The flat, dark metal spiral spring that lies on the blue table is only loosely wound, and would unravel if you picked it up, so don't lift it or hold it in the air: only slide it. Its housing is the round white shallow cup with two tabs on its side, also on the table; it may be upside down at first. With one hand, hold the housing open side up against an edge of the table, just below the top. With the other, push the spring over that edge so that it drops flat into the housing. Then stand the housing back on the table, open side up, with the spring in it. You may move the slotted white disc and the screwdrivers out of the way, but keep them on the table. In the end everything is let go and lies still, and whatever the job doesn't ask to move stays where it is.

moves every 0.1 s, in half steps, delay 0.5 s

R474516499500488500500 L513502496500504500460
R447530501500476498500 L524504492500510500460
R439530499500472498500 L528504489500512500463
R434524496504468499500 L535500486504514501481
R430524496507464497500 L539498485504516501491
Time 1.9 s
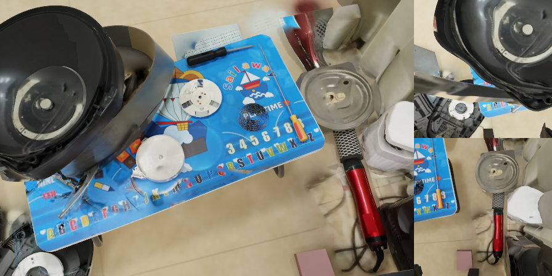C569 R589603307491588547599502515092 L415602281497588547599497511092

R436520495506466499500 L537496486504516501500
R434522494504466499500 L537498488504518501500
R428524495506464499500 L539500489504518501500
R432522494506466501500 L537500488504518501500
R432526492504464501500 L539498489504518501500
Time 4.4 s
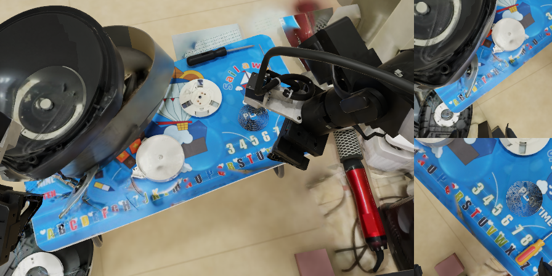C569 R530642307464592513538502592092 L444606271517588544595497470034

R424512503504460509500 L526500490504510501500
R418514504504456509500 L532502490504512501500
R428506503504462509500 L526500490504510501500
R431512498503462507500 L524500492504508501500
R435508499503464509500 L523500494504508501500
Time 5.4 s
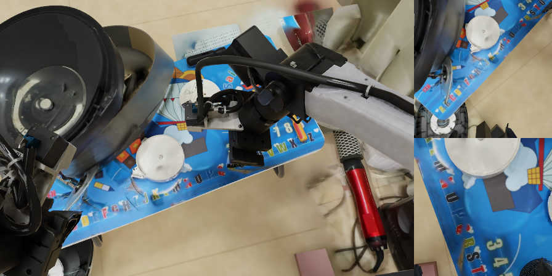C569 R507655308462592495495503600092 L456608267524588541589498454034

R460500495501480508500 L513498496
R462500495501482508500 L511498498502504498500
R464496496501484508500 L509498497
R462496495499484508500 L511498498502504498500
R464498496499484506500 L513498498
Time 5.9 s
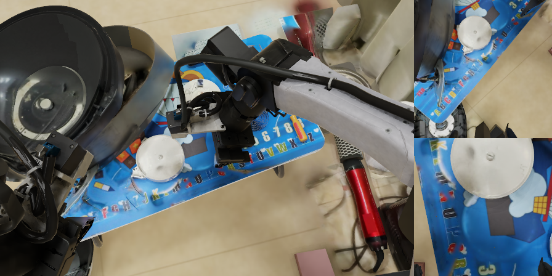C569 R500659308463592489480504598092 L460609265525588540586498450034

R468496496499486506500 L511500498
R472494495501490506500 L506500499
R476490496501492508500 L504498501
R479488494501494508500 L504498501
R479488494501494508500 L504498501
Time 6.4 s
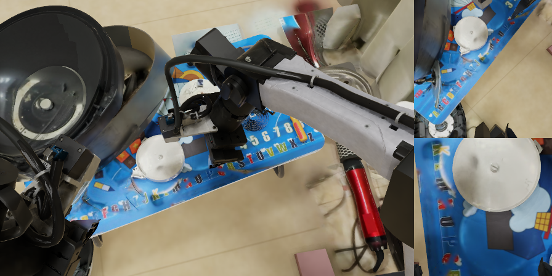C569 R497661308464592486472504596092 L461608265526588540585498448034

R479488494499494508500 L504498501
R479490494499494508500 L504498501
R478488496501496508500 L504498501
R480490496501496506500
R480490496501496506500
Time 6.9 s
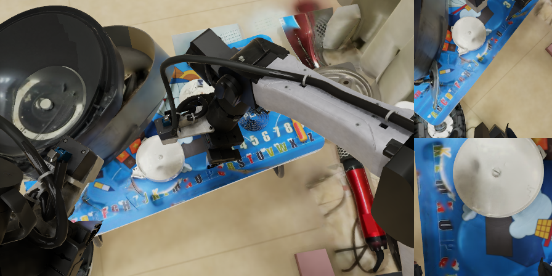C569 R496662308464592485470504595092 L462609264527588539585498448034

R480490496501496506500
R480490496501496506500
R480490496501496506500
R480490496501496506500
R482490497501496506500
R486492499499498506500
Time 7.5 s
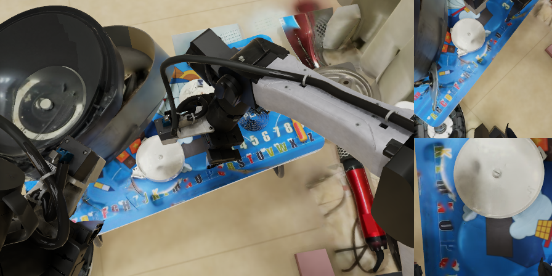C569 R495662308464592484469504595092 L463609265527588540585498447034

R492496501
R494498501
R496500501
hold
R498500502
hold
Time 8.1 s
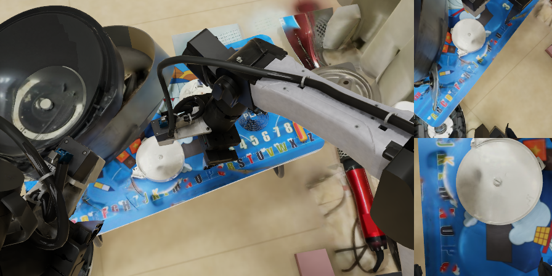C569 R494660307463591484468503595092 L462609265527588540585498447034

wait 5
R482524507502496500500
R466546508502494500500
R473544503500494498500
R476546496497494495500
R473534501500494500500
R473532505
R482526499500496500500
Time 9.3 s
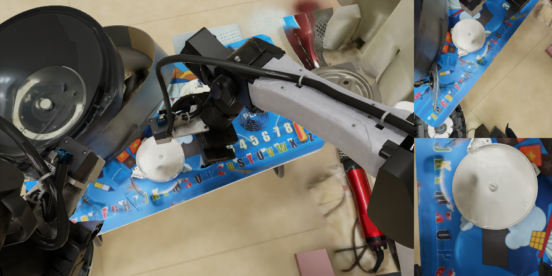C569 R491662308461591484467502594092 L462609265527588540585498447034

R483520495
R481514495
R479512494500496500500
R483512491
R487510492
